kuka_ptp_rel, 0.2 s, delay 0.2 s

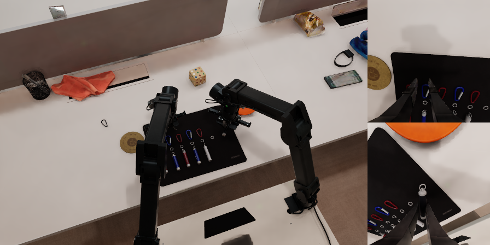R joints 25 119 99 -70 1 70, 358 -135 55, -1 -1 -100, -71 -71 1, 12. L joints -25 131 115 -62 -9 -30, 452 104 44, 23 5 -97, 8 -100 -3, 23. Camera -238 265 1246, 49 -17 -86, -33 -94 0

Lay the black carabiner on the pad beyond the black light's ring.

R: PTP_REL {A1 4.07, A2 -0.27, A3 -3.44, A4 2.81, A5 -0.30, A6 -8.61}
R: GRIP(0.0)
L: PTP_REL {A1 6.22, A2 2.07, A3 3.63, A4 0.14, A5 1.07, A6 4.76}
L: GRIP(29.9)
